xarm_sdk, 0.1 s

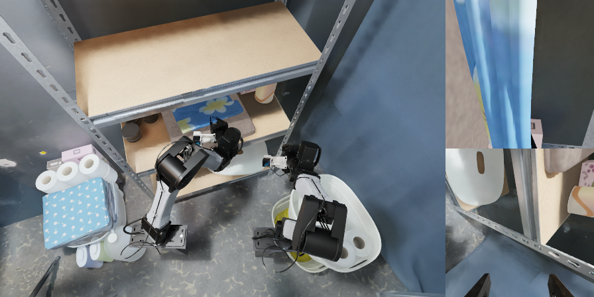R 332 -259 680, 75 11 -66, 65 9 75, 55. L 458 45 730, 91 41 -8, 7 4 100, 10. Camera -123 -11 1549, 47 1 -88, 3 -100 0
right.set_servo_cartesian([331.9, -258.6, 680.2, 131.1, -0.3, 97.9])
right.set_gripper_position(496)
left.set_servo_cartesian([457.7, 44.6, 730.4, 94.8, 0.3, 114.3])
left.set_gripper_position(93)

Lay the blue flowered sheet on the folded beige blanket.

right.set_servo_cartesian([331.9, -258.6, 680.2, 131.2, -0.3, 98.0])
right.set_gripper_position(505)
left.set_servo_cartesian([436.0, 41.5, 699.2, 98.2, -1.1, 113.3])
left.set_gripper_position(0)
